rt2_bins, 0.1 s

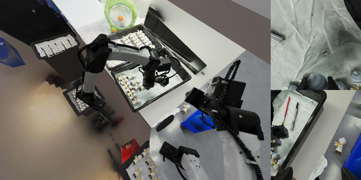R 237 -207 226, 51 30 -81, 10 -95 -29, 70. L 256 30 66, -8 -7 -99, -91 -39 10, 28. Camera -84 -90 721, 38 24 -90, 54 -84 0

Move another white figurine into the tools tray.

0 128 128 128 128 128 128 65 134 134 142 127 127 129 214
